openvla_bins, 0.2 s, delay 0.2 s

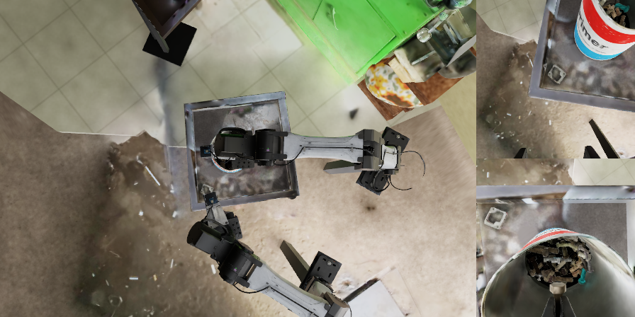R -22 -21 1264, -38 4 93, -5 -100 2, 6. L -62 160 1206, -22 -35 91, 95 -28 12, 44. Camera 1426, 0 -5 -100

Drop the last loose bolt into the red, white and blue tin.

128 128 119 128 127 127 122 128 128 128 128 128 128 121
